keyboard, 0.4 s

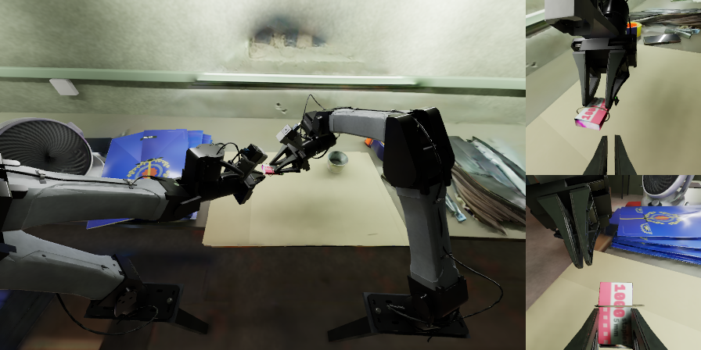R 37 447 432, -88 34 -34, -35 2 94, 31. L -7 427 373, 74 39 55, 54 14 -83, 9. Camera 582, 0 75 67, 100 0 0

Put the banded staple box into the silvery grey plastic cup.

R> x10 L> a4 r2 s2 k1 x1
